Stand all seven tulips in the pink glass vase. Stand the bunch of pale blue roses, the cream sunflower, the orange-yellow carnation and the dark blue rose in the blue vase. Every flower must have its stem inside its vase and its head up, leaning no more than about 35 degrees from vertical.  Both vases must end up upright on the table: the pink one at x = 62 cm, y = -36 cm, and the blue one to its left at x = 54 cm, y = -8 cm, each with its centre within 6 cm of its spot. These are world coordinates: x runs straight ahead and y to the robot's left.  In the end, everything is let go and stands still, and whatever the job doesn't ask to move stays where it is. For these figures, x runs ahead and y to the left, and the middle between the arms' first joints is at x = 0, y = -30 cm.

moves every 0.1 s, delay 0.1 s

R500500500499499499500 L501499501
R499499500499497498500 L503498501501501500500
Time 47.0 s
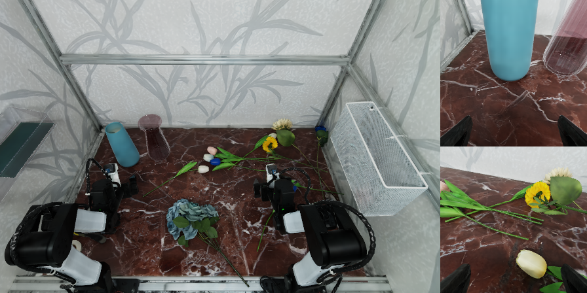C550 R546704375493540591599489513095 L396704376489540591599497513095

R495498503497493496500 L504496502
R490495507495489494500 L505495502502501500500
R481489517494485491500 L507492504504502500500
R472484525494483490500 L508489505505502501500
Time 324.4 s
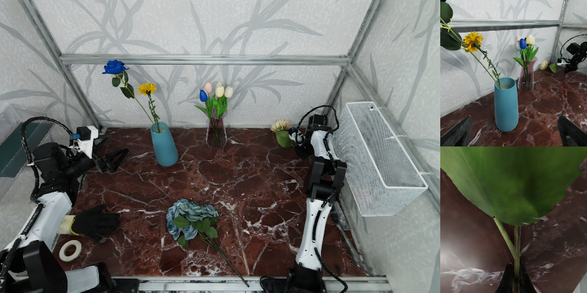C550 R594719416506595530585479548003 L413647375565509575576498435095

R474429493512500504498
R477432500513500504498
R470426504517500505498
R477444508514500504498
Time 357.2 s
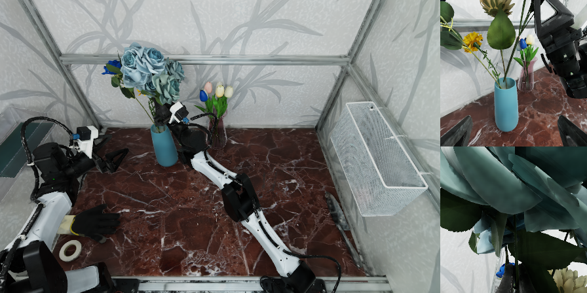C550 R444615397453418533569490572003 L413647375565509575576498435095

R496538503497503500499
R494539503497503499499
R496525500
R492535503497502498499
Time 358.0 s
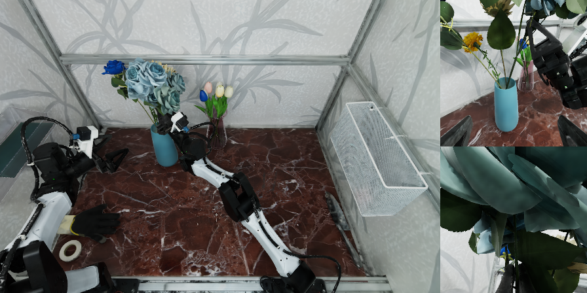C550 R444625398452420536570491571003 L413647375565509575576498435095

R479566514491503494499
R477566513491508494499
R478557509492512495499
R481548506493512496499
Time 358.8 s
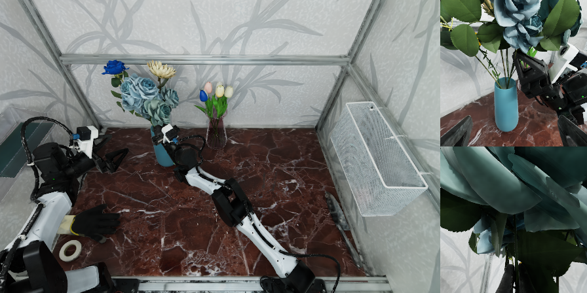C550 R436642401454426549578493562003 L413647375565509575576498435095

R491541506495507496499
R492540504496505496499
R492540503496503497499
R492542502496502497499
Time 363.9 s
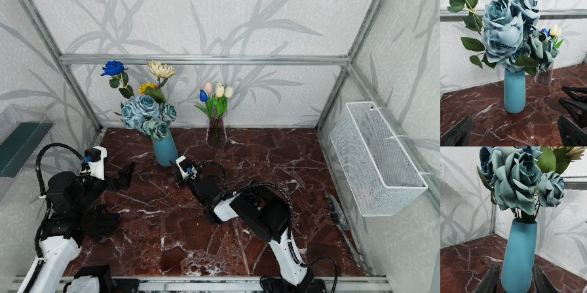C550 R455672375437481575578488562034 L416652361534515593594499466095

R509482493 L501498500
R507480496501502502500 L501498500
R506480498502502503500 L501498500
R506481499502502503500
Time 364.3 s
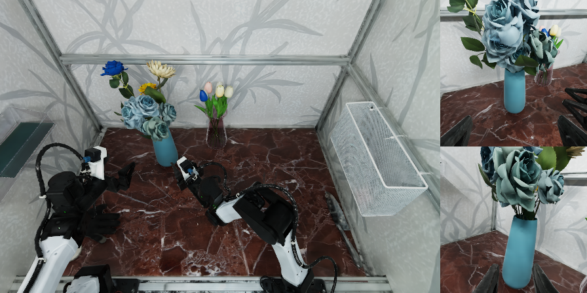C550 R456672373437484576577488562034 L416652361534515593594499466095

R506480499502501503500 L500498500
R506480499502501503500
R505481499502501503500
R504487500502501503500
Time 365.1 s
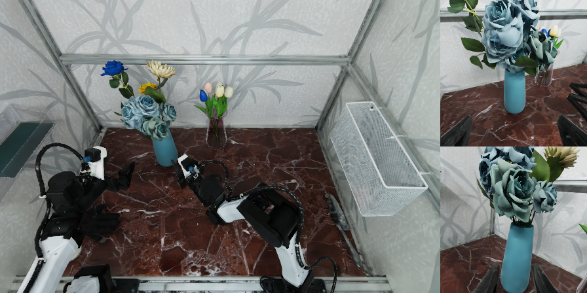C550 R457667373438481576578489561034 L416651361534514593594500466095

hold
hold
hold
hold
R500502500
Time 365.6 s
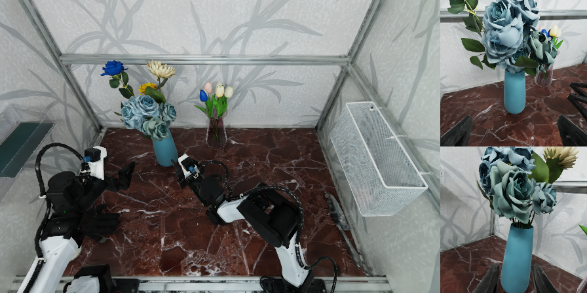C550 R457666373438480576578490561034 L416651361534514593594500466095

R499503500
R499503500
R499503500
R500503501
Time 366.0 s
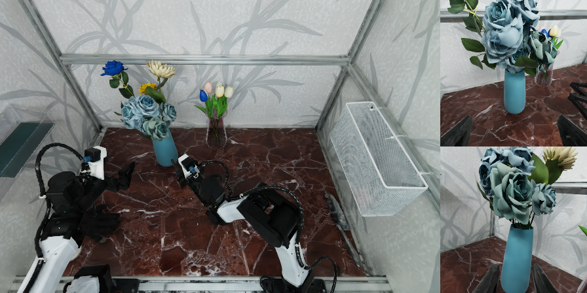C550 R457666373438480576578490561034 L416651361534514593594500466095

R500503501
R499503500
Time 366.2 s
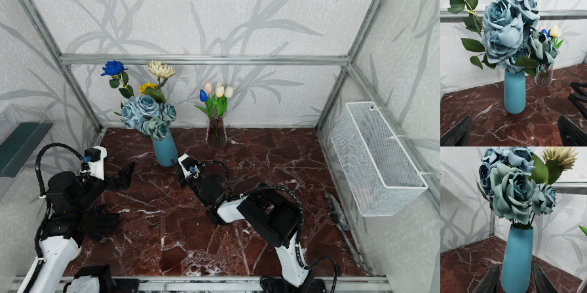C550 R457666373438480576578490561034 L416651361534514593594500466095

done
